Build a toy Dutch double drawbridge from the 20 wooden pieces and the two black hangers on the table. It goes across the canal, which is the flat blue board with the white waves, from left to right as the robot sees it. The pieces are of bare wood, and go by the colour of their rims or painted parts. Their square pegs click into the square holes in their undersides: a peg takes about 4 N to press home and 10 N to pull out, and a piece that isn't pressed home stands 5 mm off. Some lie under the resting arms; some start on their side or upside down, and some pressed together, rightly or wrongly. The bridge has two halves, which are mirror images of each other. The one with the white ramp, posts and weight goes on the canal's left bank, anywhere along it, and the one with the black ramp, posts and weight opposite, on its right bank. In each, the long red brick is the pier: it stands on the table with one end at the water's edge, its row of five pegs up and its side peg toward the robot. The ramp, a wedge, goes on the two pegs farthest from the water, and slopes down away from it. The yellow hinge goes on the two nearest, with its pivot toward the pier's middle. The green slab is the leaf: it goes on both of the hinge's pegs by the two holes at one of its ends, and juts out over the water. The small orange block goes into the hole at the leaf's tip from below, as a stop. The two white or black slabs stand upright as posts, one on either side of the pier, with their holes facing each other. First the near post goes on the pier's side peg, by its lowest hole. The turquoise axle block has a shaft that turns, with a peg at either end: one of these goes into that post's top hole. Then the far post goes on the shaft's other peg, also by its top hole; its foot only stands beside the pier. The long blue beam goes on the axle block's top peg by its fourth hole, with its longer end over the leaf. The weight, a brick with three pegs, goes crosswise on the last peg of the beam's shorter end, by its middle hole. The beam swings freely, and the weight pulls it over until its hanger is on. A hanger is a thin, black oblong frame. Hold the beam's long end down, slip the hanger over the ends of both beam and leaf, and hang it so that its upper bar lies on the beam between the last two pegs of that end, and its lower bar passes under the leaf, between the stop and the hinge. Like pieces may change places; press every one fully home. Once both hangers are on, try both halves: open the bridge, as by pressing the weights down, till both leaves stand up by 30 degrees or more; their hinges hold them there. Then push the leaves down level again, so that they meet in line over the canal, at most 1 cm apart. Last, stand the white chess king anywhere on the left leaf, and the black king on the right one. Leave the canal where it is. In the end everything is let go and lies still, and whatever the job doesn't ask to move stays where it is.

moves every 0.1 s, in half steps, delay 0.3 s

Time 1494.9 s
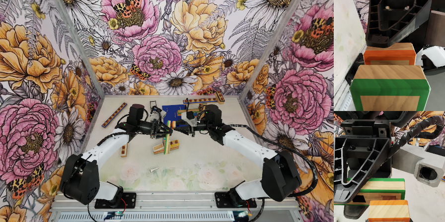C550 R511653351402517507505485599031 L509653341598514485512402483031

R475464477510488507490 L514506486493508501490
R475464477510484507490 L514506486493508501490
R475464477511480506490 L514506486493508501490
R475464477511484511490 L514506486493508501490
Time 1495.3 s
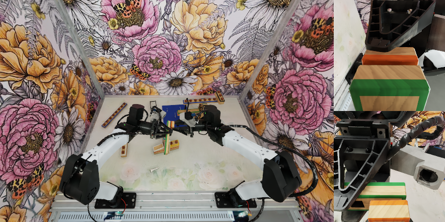C550 R511653351402518509506485599031 L509653341598515485512402484031

R476464476510488518490 L514506486494508503490
R476464476508492517490 L514506486494508503490
R476462476507498513490 L514506486494508503490
R479462476510494504490 L514506486496508501490
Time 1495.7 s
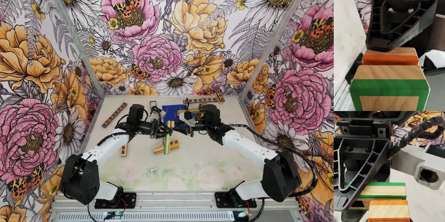C550 R510653351402519509506484599031 L509653341598515485512402484031

R480462477511488497490 L514506486496508501490
R484468482508490500490 L511502489496506501490
R486474486506490506490 L507500493497504500490
R489480489503494508490 L504502496
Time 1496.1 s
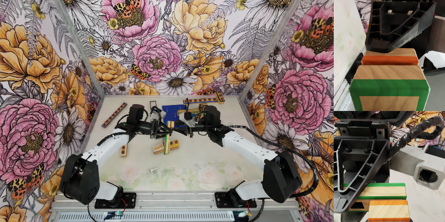C550 R510653351402520510507484599031 L509653341598515485512402484031

R492484491501494510490 L503500497496500501490
R494488494500496508490 L501500499
R497492497499498507490 L499498501499498501490
R500496500497500506490 L497498503
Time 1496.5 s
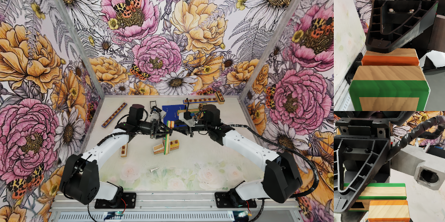C550 R510653351403521510507484598031 L509653341598514484511402483031

R500496500
R499496499
R499494499
R499496499
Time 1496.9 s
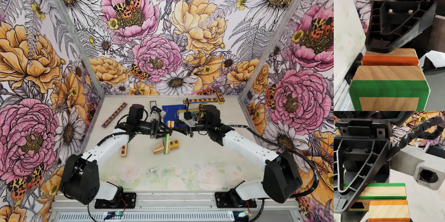C550 R510653351402520510507484598031 L509653341598514484511402483031

R499494499
R499494499
R500494500
R500494500
R500494500
R500494500
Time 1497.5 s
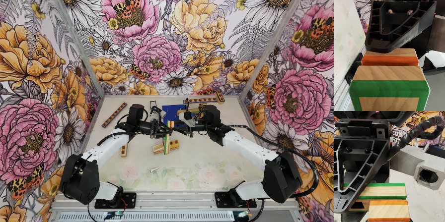C550 R510653351402519510507485599031 L509653341598514484512402484031

R500494500
R499494499
R500494500
R500494500
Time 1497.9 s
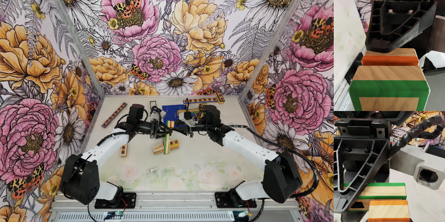C550 R510653351402519510507485599031 L509653341598515484512402485031

R500494500
R500494500
R500494500
R500494500
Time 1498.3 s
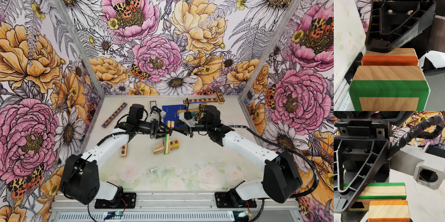C550 R510653351402519510508486599031 L509652341598515485512402484031

R500494500
R500494500
R500494500
R500494500
R499494499
R499496499
R499496499
R490488493504496501490 L506502494497504500490
R482480487507492501490 L511506486496506501490
R477472483510488504490 L513508482496508501490
R473466479513486504490 L514512480493510501490
R470462476516484507490 L517512477493510501490
R466456472517482509490 L520514475490512501490
R466456474517476509490 L520514475490512501490
R468456476518472507490 L520514475490512501490
R468458473518476513490 L520514475490512501490
